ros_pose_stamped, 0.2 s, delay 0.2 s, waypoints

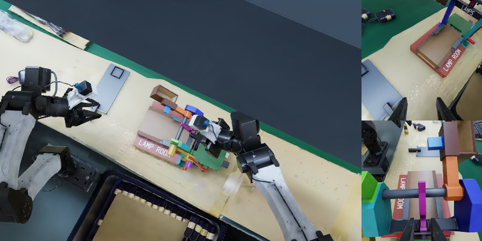R 272 32 174, -5 84 -54, 100 4 -2, 23. L 198 337 169, 45 -60 -66, -70 -70 16, 41. Camera 64 -26 1053, 24 12 -96, 45 -89 0
right_pose: {position: {x: 0.2723, y: 0.0325, z: 0.1737}, orientation: {x: -0.611, y: -0.631, z: -0.323, w: 0.352}}
right_gripper: {position: 0.0226}
left_pose: {position: {x: 0.1983, y: 0.3375, z: 0.1686}, orientation: {x: 0.855, y: -0.318, z: 0.347, w: 0.220}}
left_gripper: {position: 0.0410}

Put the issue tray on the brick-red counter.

right_pose: {position: {x: 0.2531, y: -0.0414, z: 0.2147}, orientation: {x: -0.627, y: -0.585, z: -0.380, w: 0.348}}
right_gripper: {position: 0.0233}
left_pose: {position: {x: 0.2043, y: 0.3827, z: 0.1068}, orientation: {x: 0.964, y: -0.113, z: 0.225, w: 0.086}}
left_gripper: {position: 0.0417}
